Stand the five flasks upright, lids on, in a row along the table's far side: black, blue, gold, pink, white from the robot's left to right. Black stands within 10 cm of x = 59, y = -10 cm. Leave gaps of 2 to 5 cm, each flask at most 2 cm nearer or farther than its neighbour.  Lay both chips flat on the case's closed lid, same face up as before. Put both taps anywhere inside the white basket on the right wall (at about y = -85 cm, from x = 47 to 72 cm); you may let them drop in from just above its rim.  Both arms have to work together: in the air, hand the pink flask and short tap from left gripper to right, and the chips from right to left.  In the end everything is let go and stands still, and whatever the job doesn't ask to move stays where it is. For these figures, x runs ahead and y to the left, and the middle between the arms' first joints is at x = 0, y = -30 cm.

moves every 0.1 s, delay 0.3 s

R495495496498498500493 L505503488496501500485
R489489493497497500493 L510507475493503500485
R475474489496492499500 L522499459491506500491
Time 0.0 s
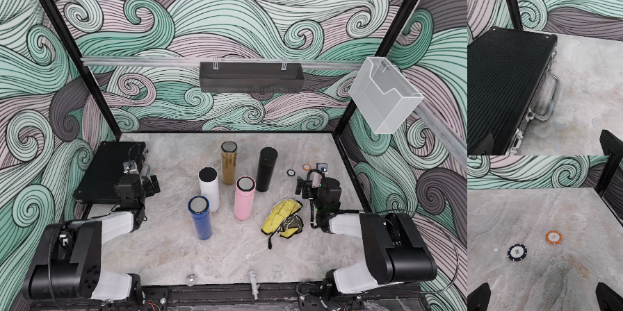C551 R583685373508542590600497492099 L412682369471545584595502531099

R461460487496487499500 L533491450490509500500
R449449486494483497500 L543480443490513501500
R443447483492480495500 L545479437489515501500
R439452482489479492500 L543485428486517503500
R440459481487479489500 L540489424484519506500
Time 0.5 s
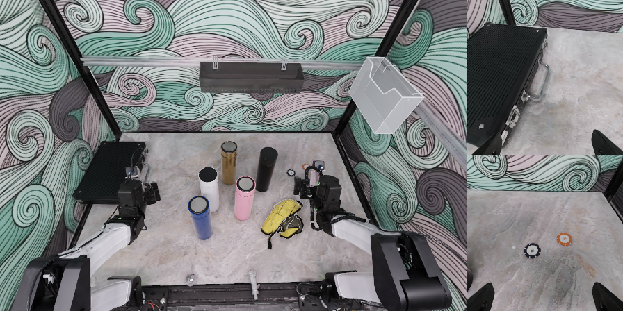C551 R575675370501543590600497500092 L420677359478547585597503524084

R440469490485481488500 L538488423484522508500
R439475497485483488500 L535487423484524510500
R438481509485488491500 L536490432484523510500
R437485514486491494500 L537493440485520511500
R435490520487496499500 L538489458489511506500
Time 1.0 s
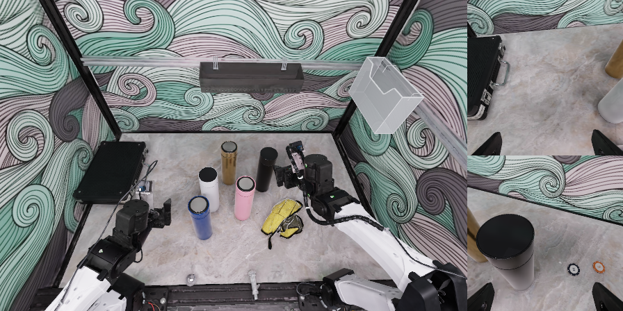C551 R547651368477547585595491530092 L443662334507550586599504490084

R433494523488499502500 L539484475493502501500
R438505522489502503500 L531481493498493495500
R443513519489504503500 L524477502502489490500
R462513513491505503500 L510482505503490491500
R475508510494506502500 L502485505503492493500
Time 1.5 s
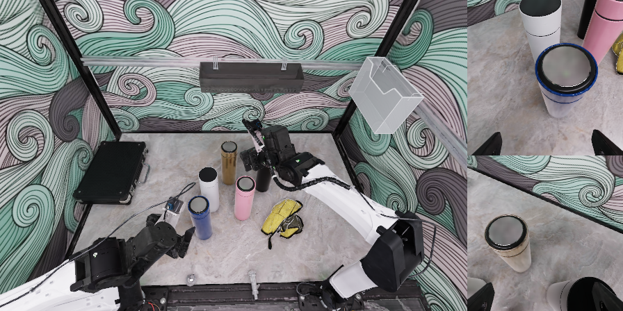C551 R517644377468559574589492545092 L466656314530563572590506457084

R491501505497506502500 L500489503502496495500
R497496503500505502500 L502492501501499497500
R495491503502501503500 L502492500
R490487504504499505500 L502492500
R490487504504499505500 L502492500
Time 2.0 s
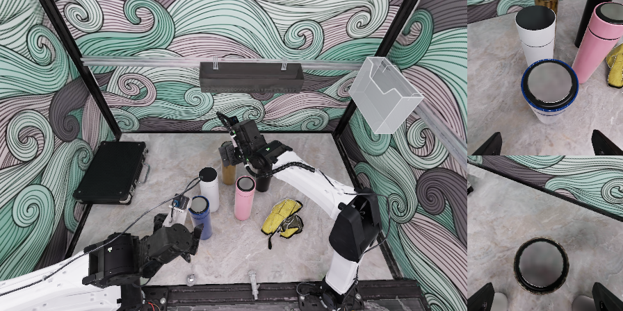C551 R503649381468565569590498543092 L471653315528561574593500464084

R490488504504499504500 L502492500
R492490502503499503500 L502492500
R493491502502499503500 L502492500
R493492501502499503500 L502493500
R493492501502499502500 L501494500
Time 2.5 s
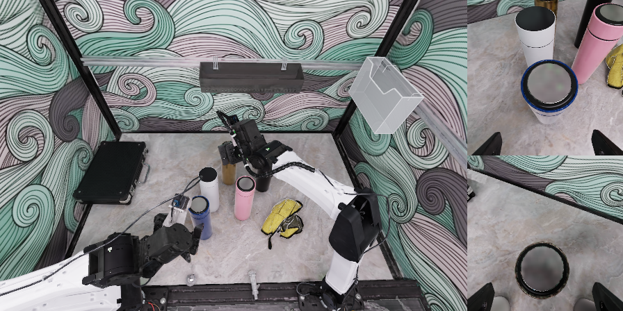C551 R503648382467563570590499543092 L471653315529561574593500464084

R494492501 L500496501
R494493501 L500496501
R494493501 L500496501
R494493501 L500496501
R494493501 L500496501
R494493501 L500497501
R495493501 L499498501
R496494502
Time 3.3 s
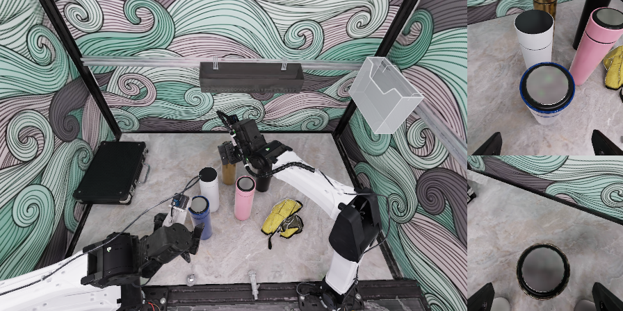C551 R502647382467563571590499543092 L471652315530561574593499464084

R498497502
R498499501
hold
hold
R499515503498500500500 L501512506500500502500
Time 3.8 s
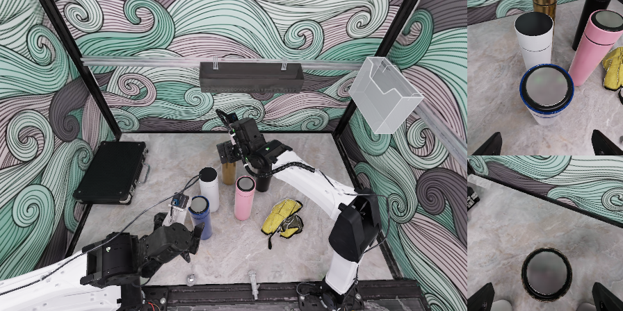C551 R501645382466561571590500544092 L471651315530560574593498464084

R500529506497500499500 L502524511500500503500
R499547512497500499500 L509538524500501503500
R499562516496500498500 L515548534499502504500
R498557514497500498500 L519538532499504501500
R500543513 L522525525500506498500
R503521510501501501460 L519510513501507496460
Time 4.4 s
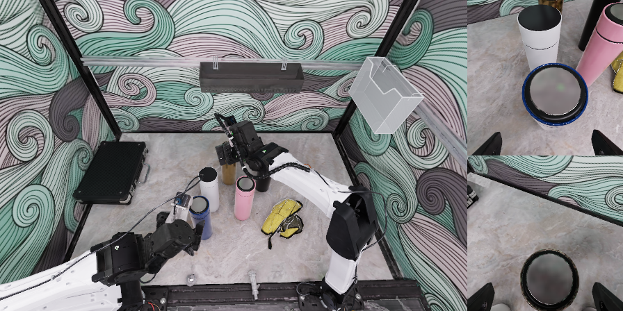C551 R499652384465562571590500544092 L471658320525561575594501467084

R504507508502501501460 L513503506502506496460
R506506505500501500460 L506505502501504499460
R506508503499501499460 L504505501500503499460
R506485504502501501460 L504488501501502497460
R506462505504501503460 L504471503502501496460
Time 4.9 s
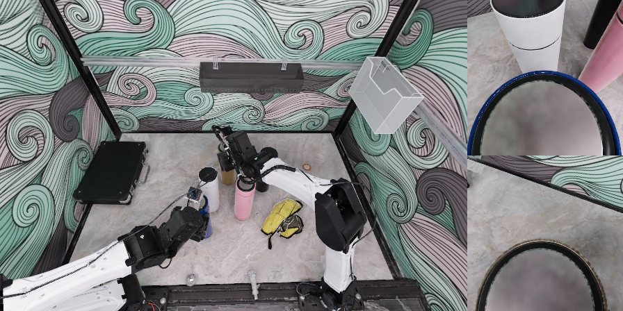C551 R497664387465563569589500545065 L475666328526562574594502465064

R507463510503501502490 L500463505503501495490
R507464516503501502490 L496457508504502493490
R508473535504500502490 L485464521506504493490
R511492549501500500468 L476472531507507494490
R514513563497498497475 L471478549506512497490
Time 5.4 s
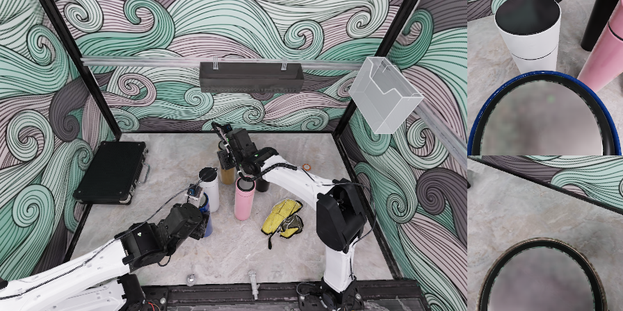C551 R497659387465563569589501545048 L475661328527562574593502464064

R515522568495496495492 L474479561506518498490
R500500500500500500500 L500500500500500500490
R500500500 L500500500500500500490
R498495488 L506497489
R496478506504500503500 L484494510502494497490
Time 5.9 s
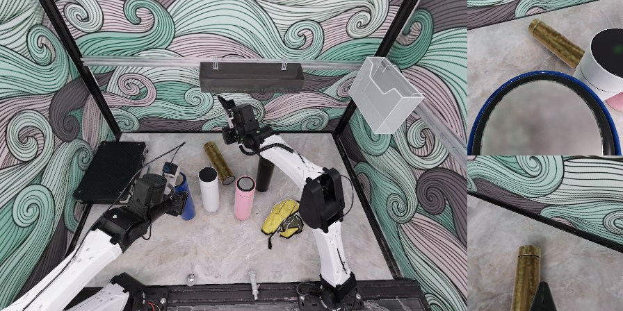C551 R499653411463556574590502543000 L457659344522564573596501471064

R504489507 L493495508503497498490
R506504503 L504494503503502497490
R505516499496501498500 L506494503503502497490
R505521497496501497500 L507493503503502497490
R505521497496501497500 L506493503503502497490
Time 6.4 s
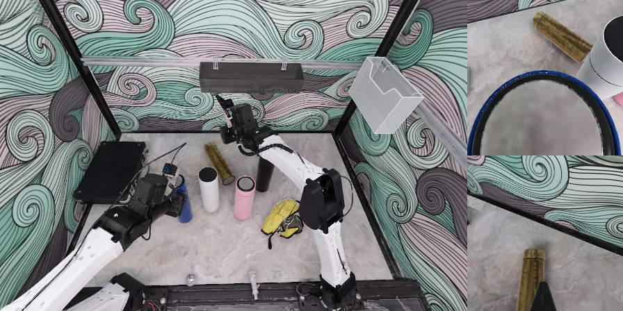C551 R496650409461554574589502546000 L457660342520567572596502471064

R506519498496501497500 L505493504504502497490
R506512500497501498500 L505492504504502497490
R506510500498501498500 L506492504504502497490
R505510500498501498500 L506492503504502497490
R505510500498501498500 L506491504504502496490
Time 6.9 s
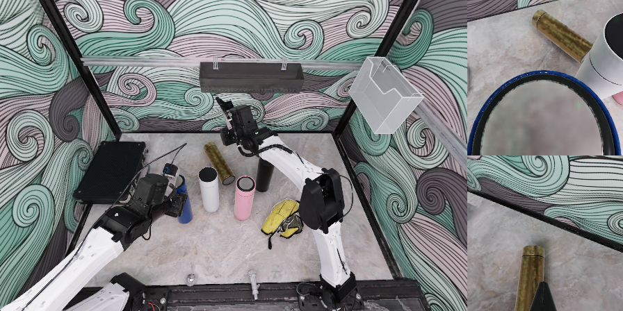C551 R496652408461556573589502546000 L457661341520567571596502471064

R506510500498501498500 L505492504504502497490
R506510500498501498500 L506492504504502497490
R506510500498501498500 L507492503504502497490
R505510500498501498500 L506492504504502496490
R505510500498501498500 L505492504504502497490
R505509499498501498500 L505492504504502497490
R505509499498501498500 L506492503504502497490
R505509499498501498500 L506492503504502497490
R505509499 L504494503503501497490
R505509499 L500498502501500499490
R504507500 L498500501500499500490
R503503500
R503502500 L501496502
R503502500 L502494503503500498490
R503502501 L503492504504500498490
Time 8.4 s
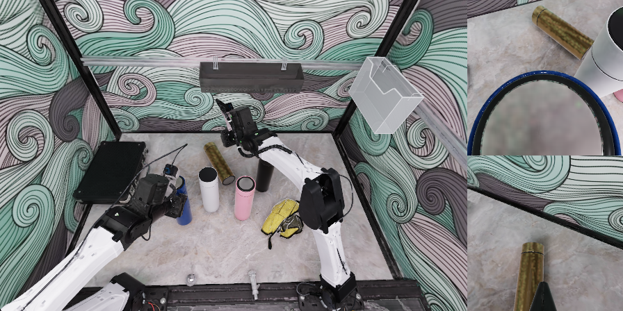C551 R497654408462558572589502546000 L456662341519569570596502471064

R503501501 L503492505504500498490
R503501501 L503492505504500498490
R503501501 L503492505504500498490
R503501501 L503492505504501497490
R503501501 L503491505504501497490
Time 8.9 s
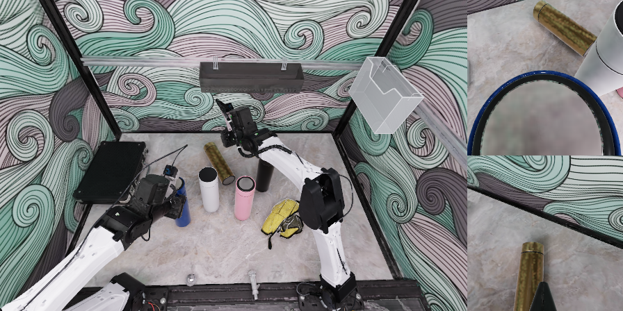C551 R497654408462558572589502546000 L456663340518570569596503472064

R503501501 L504491504504501497490
R502501500 L504491504504501497490
R502501500 L504491504504501497490
R502501500 L504491504504501497490
R502501500 L504491504504501497490
R503500489498503499540 L504484503504501497490
R503498478496505499540 L503478503503501498490
R498492455495508500540 L501471515506500497490
R491476437496511503540 L499466528509499496490
R483460422500513507540 L491475544508496497490
R481453418503515509526 L486480554508496497490
R486460418504517508510 L483481561509496498490
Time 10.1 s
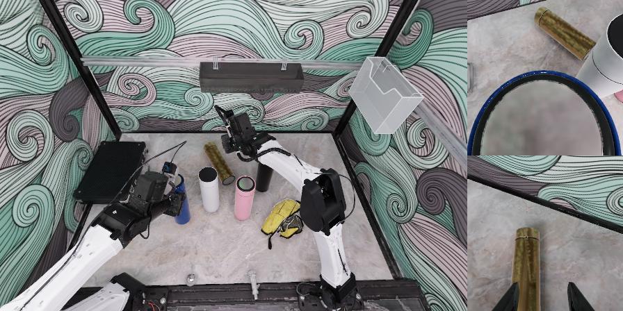C551 R499660401469564570591500541056 L455658342518569571596503473064

R490469420505517507500 L483478563511497498490
R494483422506517504500 L483475564513498498490
R497492423507516502500 L483475565514499498490
R505504433508515499500 L481477565514499498490
R513514443509514496500 L481480565513499498490
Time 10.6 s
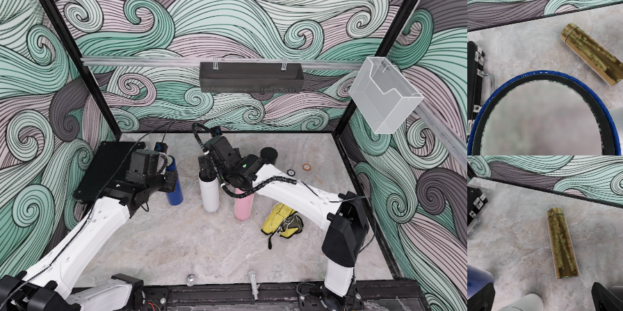C551 R487648367473560575595504532091 L446657361509568573599504484064

R519513464509513497500 L480481565513499499490
R518506479509512499500 L480482565513500499490
R515493494508510503500 L481483561512500499490
R510485499506507505500 L482483557512500499490
R499484501504503506500 L490496539509501500490
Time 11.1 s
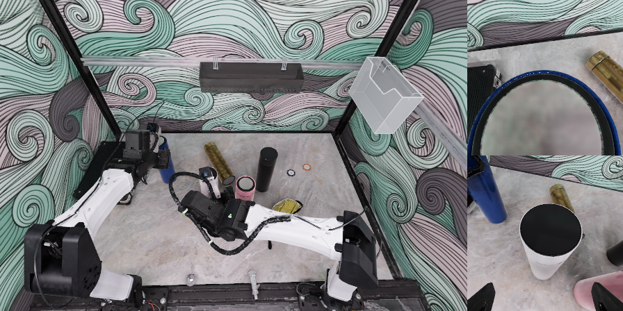C551 R485657340483557581597495524091 L435657384504563577600505491064

R489484501503500507500 L496510523506502500490
R489485500503500507500 L501514511505503499490
R491485500502500506500 L502515507504503499490
R493488499502500504500 L502514503502502499490
R494490499501500504500 L501512502501502499490
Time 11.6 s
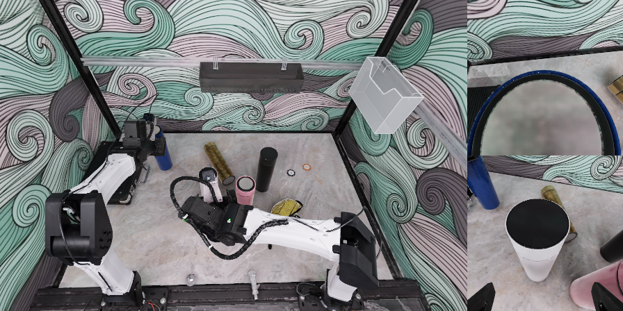C551 R487657340487553583598495519091 L428660399501560580600505495064

R495491499501500503500 L501508502501502499519
R495491499501500503500 L501507502501502499519
R495491499501500503500 L501498492500502499517
R495491499501500503500 L500495479497502499500
R495491499501500503500 L500490467496502499500
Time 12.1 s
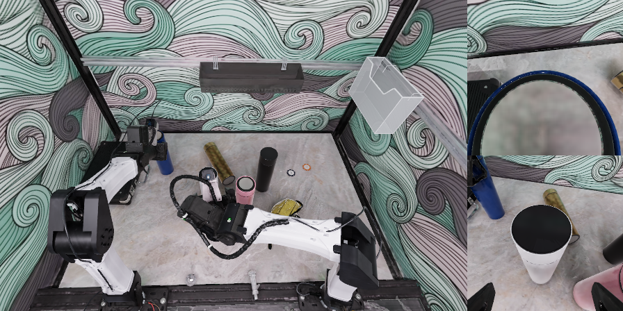C551 R486656341485553584598497519091 L429666398502561579600505494073

R496493499 L500485459496502499500
R498497498 L511488463492499492500
L521496468487496485500
L544521476475492477500
L565538480466490471500
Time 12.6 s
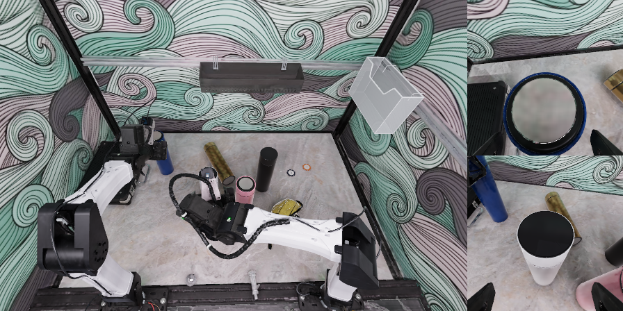C551 R485654341484552584598499519091 L428657393502558582600505494082

L578546494461491471500
L579556503458491474500
L573559511458488477500
L570558513460485480500
L562556507463483483500
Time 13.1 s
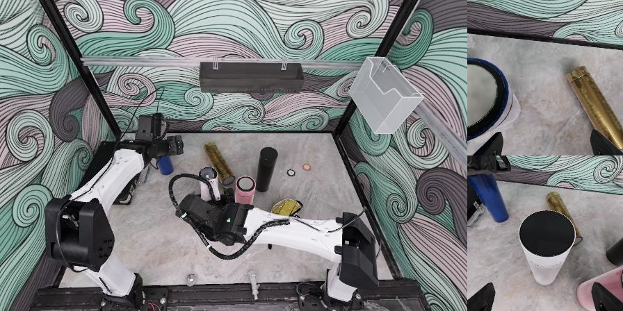C551 R484654340484552584598500519091 L448658392514572568598478503082

L554555500465482486500
L536546490470485490500
L523537486475488493500
L509527481481492496500
L503519482486495498500
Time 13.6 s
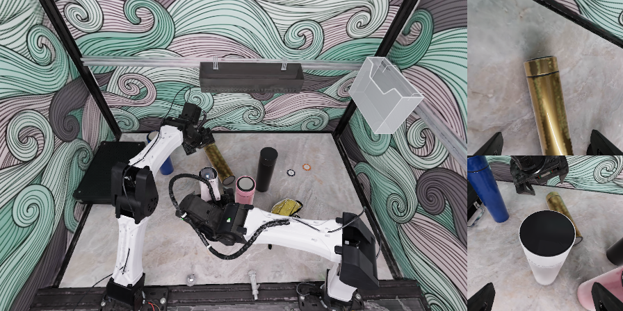C551 R484654340484552584598500519091 L475674406525586544588460527082

L501518484490498500500
L501516488492500501500
L501516489493500502500
L501516489493500502500
L501516489493501501500
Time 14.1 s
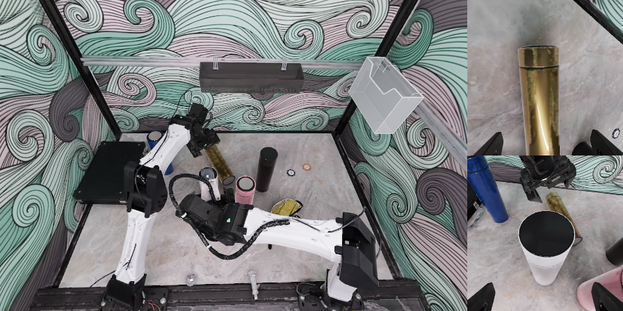C551 R484653340484551584598500519091 L479678406527589538583459538082

L502516489493501501500
L502516489493501501500
L502516489493500501500
L502516489493500501500
L502516489493500501500
L502516489493501501500
L502516489493501501500
L501516489493501501500
L501516489493501501500
L501516489493501502500
L503526488492501502500
L505536487490501502500
L510554486488501503500
L515568485486501503500
L517574488488501503500
L518572492491500503500
L513555495494500502500
L508538498496499501500
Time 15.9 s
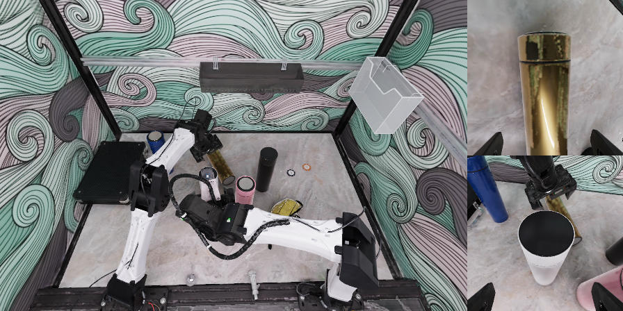C551 R484654340484551584598500519091 L482688405526591532583462540082

L503524497497499501500
L500519496497499501500
L499518494496499502460
L498520491495500503460
R502510508500500498500 L497521489494500503460
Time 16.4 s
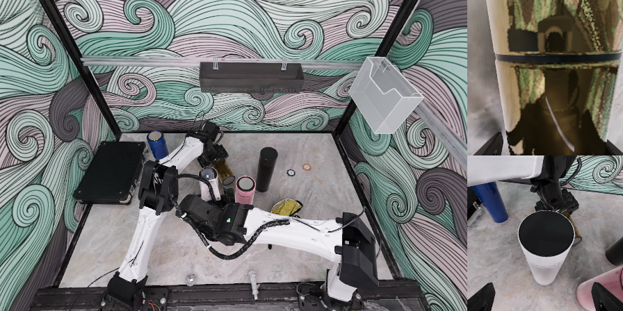C551 R484654340484551584598500519091 L487702405526592529584463541082

R503521515499500497500 L496522488493500504460
R500530533499500497500 L496505490494500503460
R496536548 L497489491495500502490
R491526548500499501500 L500476495501504500490
R487513537501497503500 L504466500508507496490
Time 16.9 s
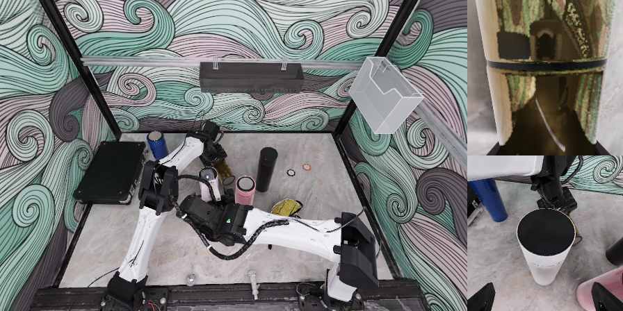C551 R485656341485551584598498519091 L487701406527591531583462541064

R485501520501495504500 L509459507520515492490
R486495512501496505500 L512447514531522488490
R488494510501497504460 L518429524546528485490
R491494511501498504460 L522417535557531482490
R493497509500498503460 L521414539564531484490
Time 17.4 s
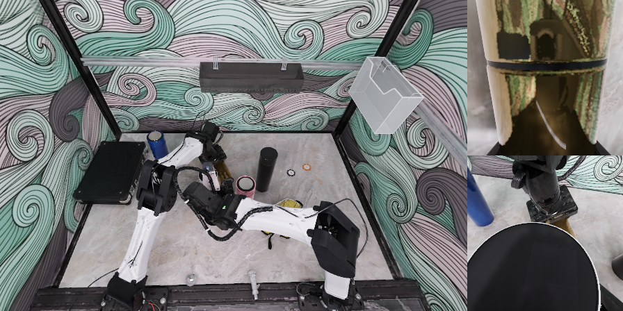C551 R484665355487552584598496517091 L487701403528591531586462535064

R495498508500498502460 L520411540568530485490
R498480507501499504460 L519425534568526489490
R500462507502500505460 L518438528568523492490
R505444508502500505490 L515447521569516496490
R510426510504500507490 L511456517569510499490
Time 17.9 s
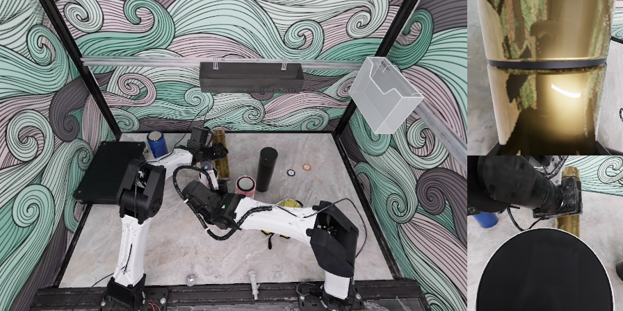C551 R483664355486552584598497519064 L492688410554561558581445481064

R526422519504498507490 L509461513566504500490
R541423525504497506490 L508464509562500500490
R553432540506495506490 L505478503547498500490
R555441551507493507490 L503489500535497500490
R549453562508489506490 L502496497523498500490
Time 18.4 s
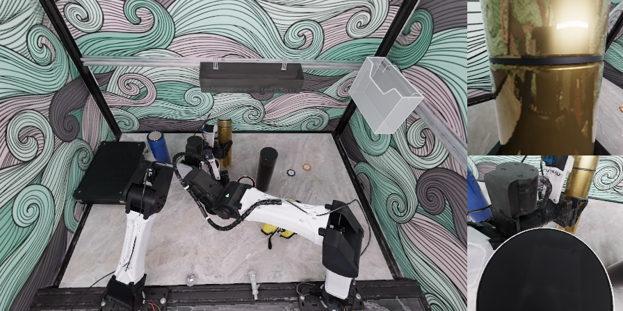C551 R486652358486554583598496519064 L497677419567510574573474437064

R541463569508486505490 L502501497515498500490
R534470571508483505490 L501505497508499501490
R528472572510481505490 L501509498503499501490
R526476573511480505490 L501512499501500502519
R527480572512479505490 L501515499499500502519
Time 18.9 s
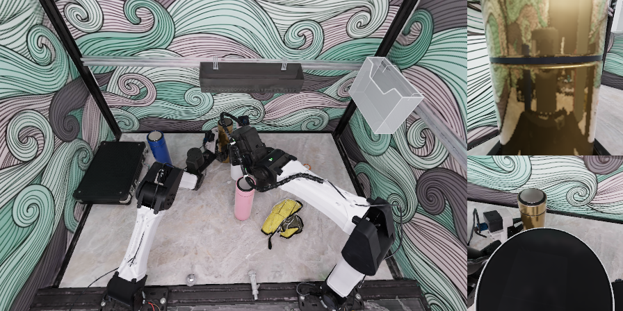C551 R512642381485555582598498520064 L497677420565485574575496434064

R531487567513479505490 L496514491499500502518
R534491563514479504490 L491512483499501502500
R532497552515479504490 L481514472498501503500
R528498545515480504490 L473507466
R513502530514482504490 L462490465494496505509
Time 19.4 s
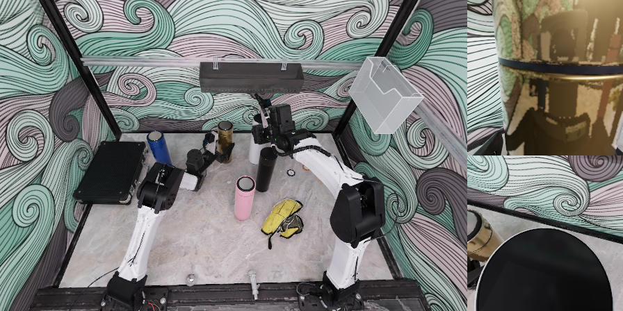C551 R532649408475558578595500531064 L497678419565485574575496434082

R501505520513485504490 L452477468489492508509
R492498513514487504490 L442465464483487512505
R488495509513489504490 L436464460478484514500
R490500506509492503490 L432476453473482514500
R493506504504494502490 L430492449469480514500
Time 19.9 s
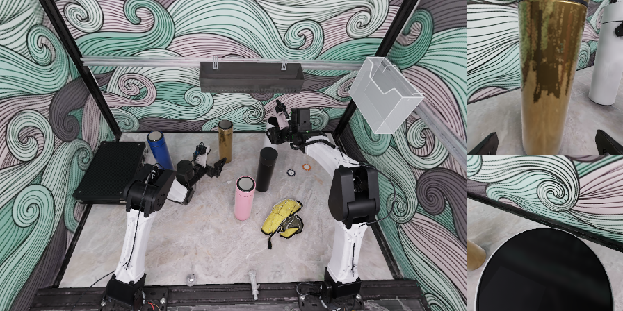C551 R546664420466558574591501541064 L485683404562501578578491438091

R495509502502495502519 L430500451467480513500
R496511501500495502519 L430502454466479512500
R500502492500495502517 L429503463466481512500
R503490483500495501500 L429505470466484513500
R512481464499496501500 L432510487468490514500
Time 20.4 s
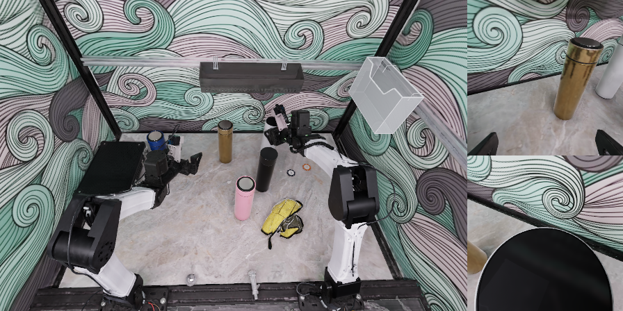C551 R545664420462553576589500545073 L460661388541525588591489460091

R519465450500496502500 L437518495468495514500
R521456454503496502500 L455522497473500511500
R517458467505496502500 L472525495477503508500
R507476482504495502500 L490523490484505504500
R500493489501495502500 L499516490490505502500
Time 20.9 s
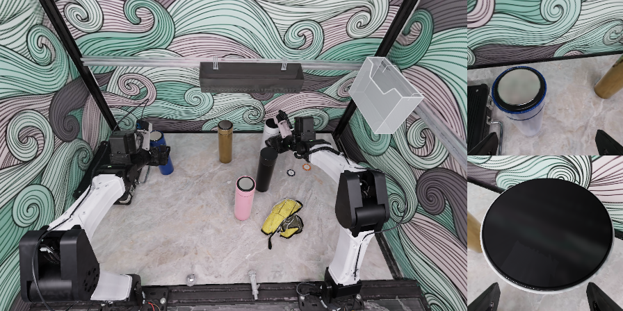C551 R549665409462559571589502545082 L432652385516553583599494484091

R497495501503495502500 L500500497499504501500
R496486511507495502500 L498485505506503501500
R496485512508495502500 L498484506507502501500
R496485511507496502500 L498485505506502501500
R497487508506496502500 L499489503505502500500
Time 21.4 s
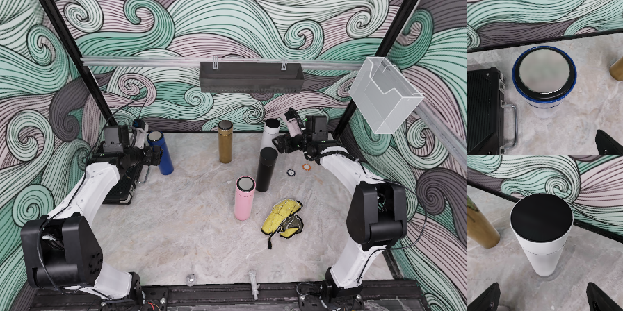C551 R552657404462557573589502545082 L427656384514565575599497484091

R497487507506496502500 L499491501503502500500
R497487507506496502500 L500491501503502500500
R497488507506496502500 L500492500503502500500
R497488507505496502500 L500492500503502500500
R497488506505496502500 L500492500503502500500
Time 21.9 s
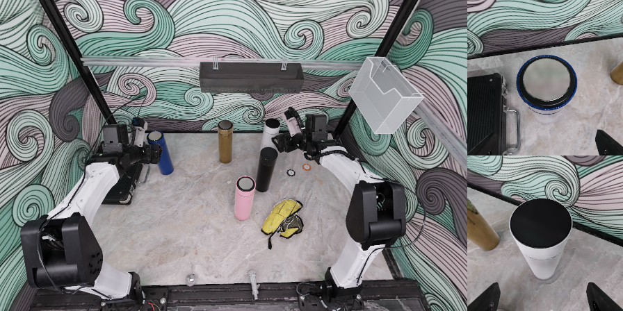C551 R552657405461555574589501546082 L426654386514562577599499483091

R497489506505496502500 L500493500
R497489506505496502500 L500493500
R497489506505496502500 L500494500
R497489506505496502500 L500494499
R497489506505496502500 L500494499
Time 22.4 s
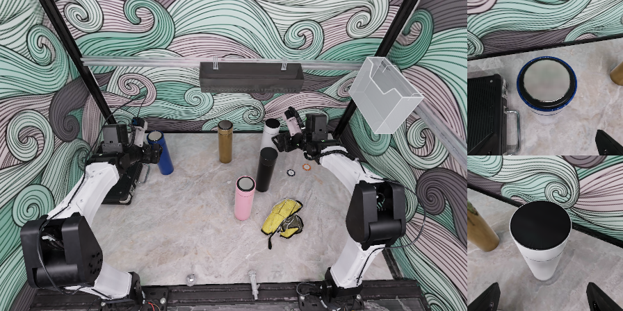C551 R552656405461555574589501546082 L426654386514562578599499483091

R497489506505496502500 L500494499
R498490505504497502500 L500494499
R499493504503498501500 L500494499
R500496502 L500494499
R500499501 L500495499
R501500501 L500496499
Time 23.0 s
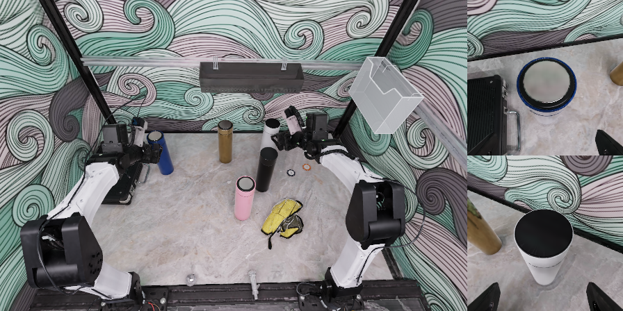C551 R551654406459552575588501548082 L426654386514561578598499483091

L500498500
hold
hold
hold
hold
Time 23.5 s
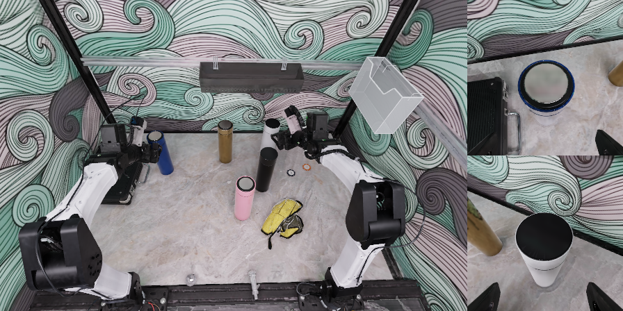C551 R551654407458551575587500549082 L426653386515560578598499482091

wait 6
R506506487496501499476 L501505508499499500500
R511513474491502497476 L502510516
R522520452485504494487 L506522533
R530523433481506491500 L509535546
R527522416478508490500 L509536542
R520524407476510489500 L509528532
R503531401474511489500 L506512519
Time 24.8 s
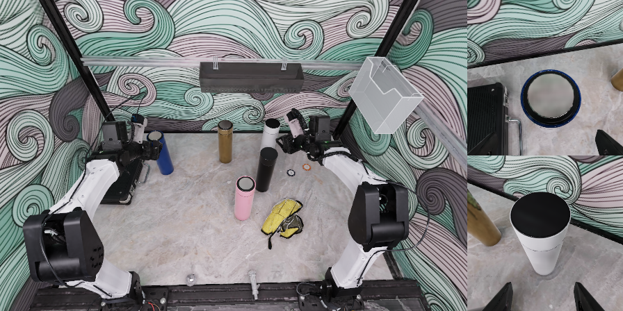C551 R555658401461558571588502547058 L426654391515559579598500482091

R492537399472512490500 L504502513502497500500
R478539400472512491500 L504503509501497500460
R476538402473514491500 L505508506499498500460
R477536405475516491500 L504510504498498500460
R479534408476517491500 L503512503497498499460
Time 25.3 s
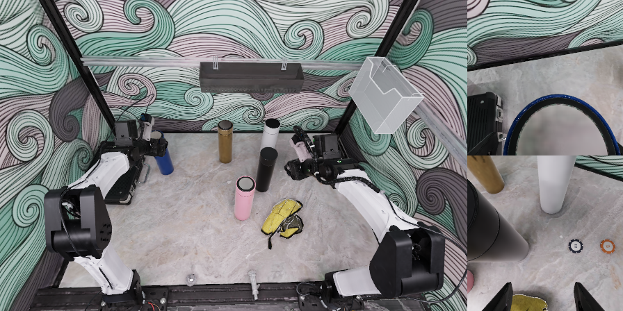C551 R557663369474577559592501539058 L427661401515560579598500482082

R482533410477518490500 L503492502499498499460
R484532411478519489500 L503472500501499499460
R488535411479519487500 L509474504500499499490
R492537413480519485500 L515478509500500499490
R495539414480519485500 L538482518501501499490
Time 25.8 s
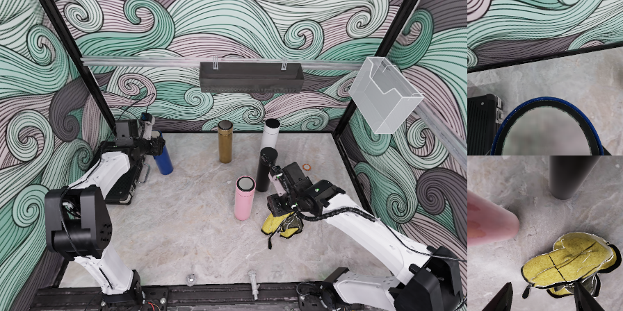C551 R539673336483591537594504534058 L427661401514560579598500482065

R496538416481519485500 L559488525501503499490
R494534422485518490500 L579495533500504499490
R491532428487518493500 L587499535500504499490
R497526446490516494500 L578500534501502498490
R501519463493515495500 L566501530501500498490
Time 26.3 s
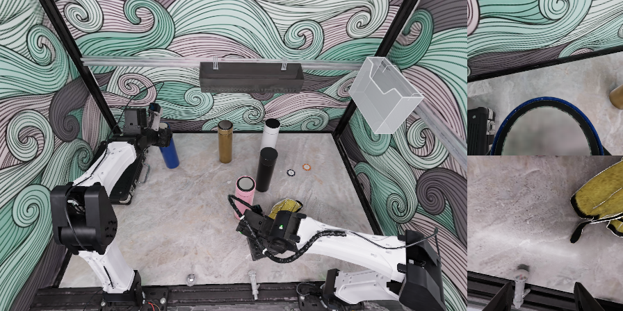C551 R525684303495599516597501526058 L439654406517560578598500478065

R509512480496512495500 L541509523502497499490
R515507490498508494500 L524516518503496499490
R512501496500504495500 L509520511503495499490
R508497498502501497500 L503519511504495499490
R508497499502501496500 L501519507502496499490
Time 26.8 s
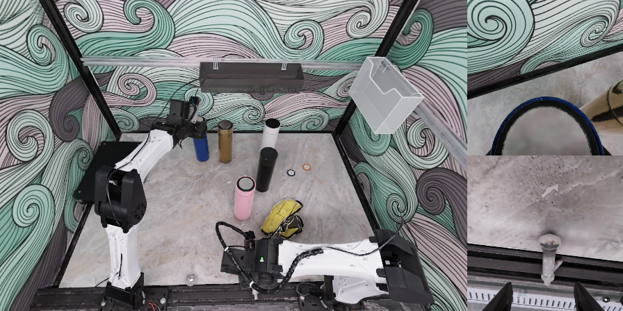C551 R519691285497600504599502514058 L469657417526561575595499468065

R508497499502501496500 L501519505500497500490
R511499499502501496500 L501521503498497500519
R513501498502501495500 L501524501496497501519
R514501498502501494500 L498514491496497501517
R514501498502501494500 L495505480495497501500
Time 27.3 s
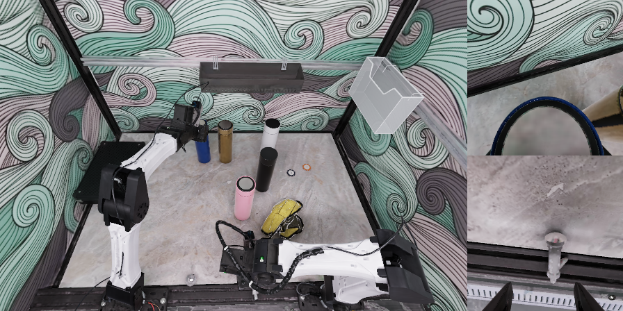C551 R517690285495600504599505512058 L470661418524560576595500470065

R514501499502501494500 L491495462494498501500
R514501499502500494500 L489477448495498501500
R514501499502500494500 L503467441495499499509
R514501499502500494500 L519469440493501498509
R514501499502500494500 L547479444491506499505
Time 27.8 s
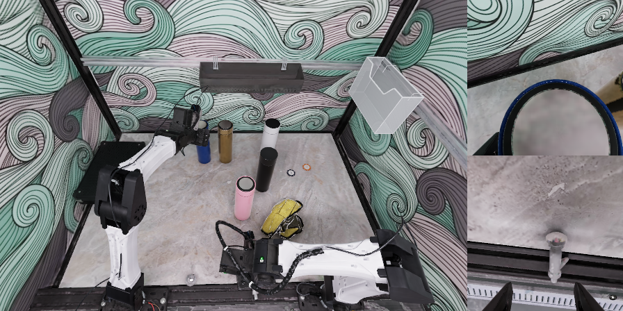C551 R517690285495600504599505512058 L468662413523563574596499471082

R514501499502500494500 L567490445488510500500
R514501499502501494500 L578502451487514503500
R512501500502501495500 L580505457488515504500
R509501501501501497500 L579510461489516506500
R507501501 L579518462489517508500
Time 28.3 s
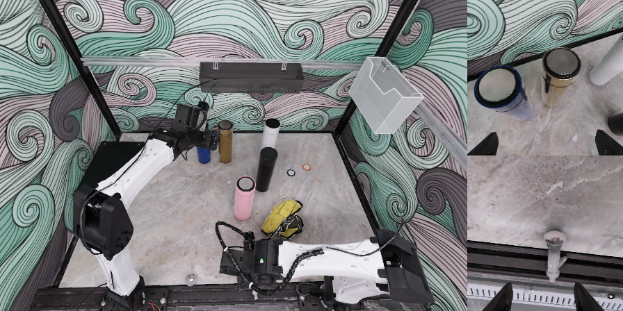C551 R518690285496600504599503513058 L484644393533562571592496461091

R506501501 L574526462489518510500
R506501501 L570530463491518511500
R506501501 L550535473493514511500
R506501501 L534537481495511512500
R506501501 L516533489495506510500
